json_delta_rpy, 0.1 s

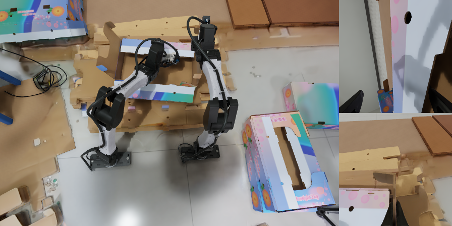R 503 -257 288, 85 -12 -52, -13 -99 2, 3. L 519 -54 212, 90 -19 -39, -38 7 -92, 91. Camera -151 -29 1017, 36 -6 -93, -8 -100 3

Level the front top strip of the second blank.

{"right": {"grip": 0.00}, "left": {"position": {"x": -0.6, "y": 0.4, "z": -1.4}, "rotation": {"roll": 0.2, "pitch": -0.2, "yaw": -0.3}, "grip": 0.86}}
